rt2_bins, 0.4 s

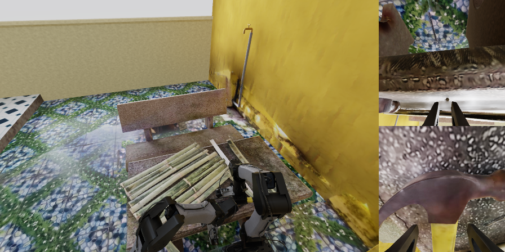R 208 -319 26, -4 -10 -99, 96 -29 -1, 64. L 187 -142 25, 53 -8 -84, 14 99 0, 18. Camera -226 77 901, 78 -23 -59, -29 -96 0

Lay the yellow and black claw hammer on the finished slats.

0 128 128 128 128 128 128 79 128 128 128 128 128 128 204
